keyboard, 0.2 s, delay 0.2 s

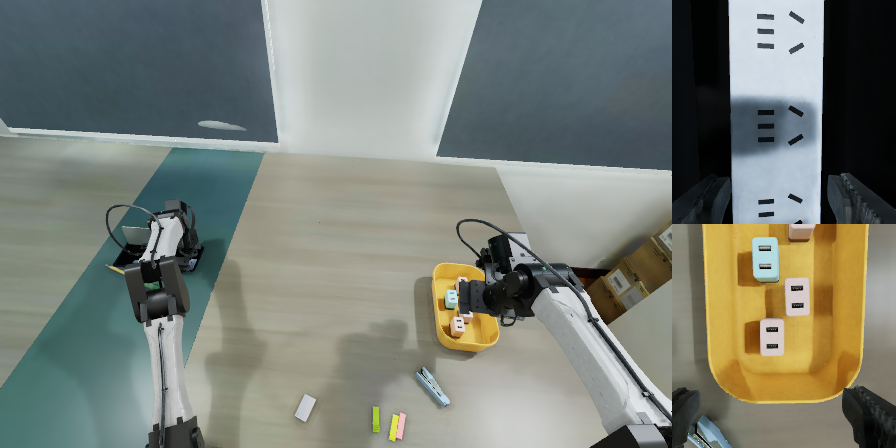R 346 656 376, 4 94 35, 99 0 -12, 69. L -461 862 630, -25 96 14, 4 -14 99, 45. Camera 838, 2 73 69, 100 -3 0

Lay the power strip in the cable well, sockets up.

L> a1 r18 i1 z15
